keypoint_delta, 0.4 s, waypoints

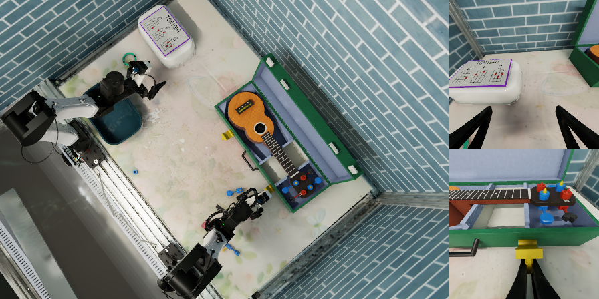R 147 1219 -10, 73 45 52, 59 0 -81, 8. L -253 1162 429, 72 38 58, 61 4 -79, 94. Camera 1269, 0 99 13, 100 0 0

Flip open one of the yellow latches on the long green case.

R497505498508491497502491505 L500500500
